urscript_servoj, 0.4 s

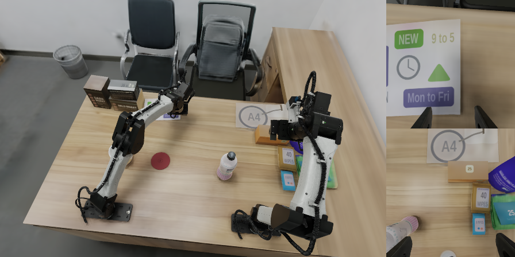R joints -12 76 98 -84 -6 -12, 272 -351 305, 48 0 -88, 2 -100 1, 94. L joints -29 139 121 -48 -17 -31, 518 76 60, 49 6 -87, 9 -100 -2, 47. Camera -152 -39 942, 54 2 -84, 9 -100 3
servoj([-0.2169, 1.3274, 1.7032, -1.4608, -0.1092, -0.2114]) # right
rq_move(0) # right
servoj([-0.5095, 2.4180, 2.1108, -0.8368, -0.2944, -0.5334]) # left
rq_move(127) # left

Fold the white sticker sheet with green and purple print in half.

servoj([-0.5139, 2.4438, 2.1497, -0.8279, -0.3185, -0.5577]) # left
rq_move(128) # left
